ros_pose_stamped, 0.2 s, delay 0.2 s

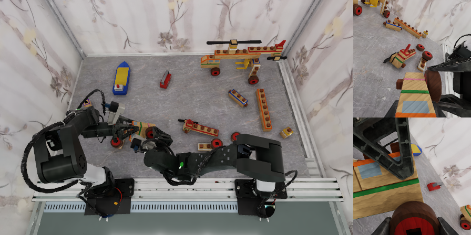R 189 127 139, 86 42 -30, 50 -53 69, 51. L 216 192 152, 19 -96 -19, -85 -26 46, 31. Camera -127 9 879, 47 2 -88, 1 -100 -2
right_pose: {position: {x: 0.1892, y: 0.1266, z: 0.1393}, orientation: {x: 0.650, y: 0.476, z: 0.583, w: 0.104}}
right_gripper: {position: 0.0511}
left_pose: {position: {x: 0.2156, y: 0.1925, z: 0.1523}, orientation: {x: 0.697, y: -0.333, z: 0.379, w: 0.510}}
left_gripper: {position: 0.0310}

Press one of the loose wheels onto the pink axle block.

right_pose: {position: {x: 0.1851, y: 0.1250, z: 0.1451}, orientation: {x: 0.645, y: 0.479, z: 0.589, w: 0.090}}
right_gripper: {position: 0.0100}
left_pose: {position: {x: 0.2189, y: 0.1943, z: 0.1515}, orientation: {x: 0.697, y: -0.342, z: 0.382, w: 0.501}}
left_gripper: {position: 0.0000}
